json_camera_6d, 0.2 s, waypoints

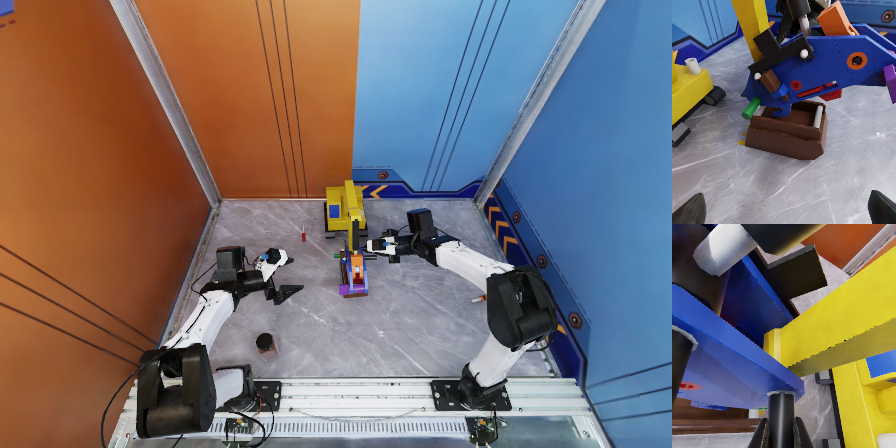R 103 77 869, -86 12 50, -4 -99 16, 14. L -120 143 794, 89 -9 46, 38 70 -60, 95. Camera 874, 0 -65 -76
{"right": {"position": [0.103, 0.077, 0.869], "rotation": [-0.516, -0.118, -0.848, -0.043, -0.986, 0.164], "gripper": 0.014}, "left": {"position": [-0.120, 0.143, 0.794], "rotation": [0.270, -0.704, -0.656, 0.378, 0.705, -0.600], "gripper": 0.095}}

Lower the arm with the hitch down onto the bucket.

{"right": {"position": [0.106, 0.089, 0.875], "rotation": [-0.529, -0.149, -0.836, -0.049, -0.978, 0.204], "gripper": 0.000}, "left": {"position": [-0.120, 0.144, 0.794], "rotation": [0.269, -0.704, -0.657, 0.377, 0.705, -0.601], "gripper": 0.095}}
